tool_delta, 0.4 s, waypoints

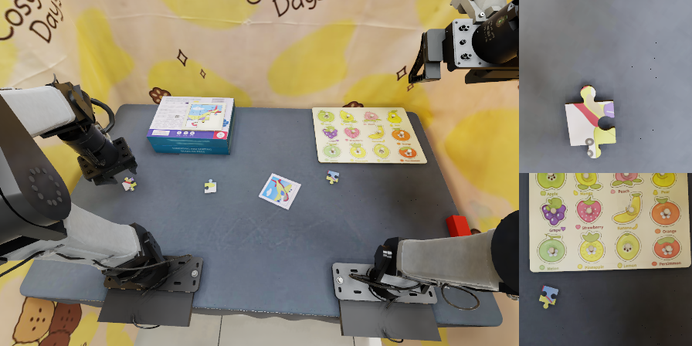R 298 246 345, 1 88 47, 100 0 -2, 92. L -346 497 319, -6 99 11, 83 -2 56, 47. Camera 558, -1 84 54, 100 1 0

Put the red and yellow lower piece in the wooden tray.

L498490548502500493499
